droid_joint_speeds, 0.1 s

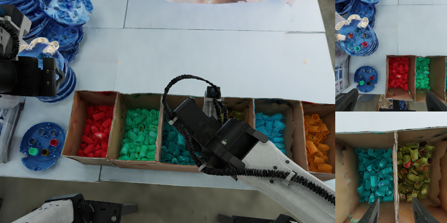R joints 51 83 64 -55 19 48, 234 -60 196, 42 0 -91, 0 -100 0, 48. L joints 12 76 99 -84 7 10, 272 301 375, 49 -1 -87, 1 -100 1, 94. Camera 60 -3 784, 35 7 -93, 10 -99 -4

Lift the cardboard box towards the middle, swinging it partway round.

[0.04, 0.00, -0.02, 0.01, 0.05, 0.05, 0.50, 0.00, 0.00, 0.00, 0.00, 0.00, 0.00, 0.00]
